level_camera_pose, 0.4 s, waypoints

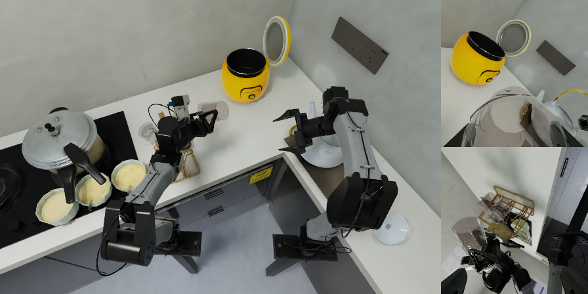R 183 648 462, -77 61 21, 21 54 -82, 92. L -51 638 546, 60 6 80, 66 -60 -45, 73. Camera 900, -1 84 54, 100 1 0
R546662365423561521521554418092 L487659386560506580566440455073

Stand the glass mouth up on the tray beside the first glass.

R533655371409541509513549414092 L506666375574495567534417456046
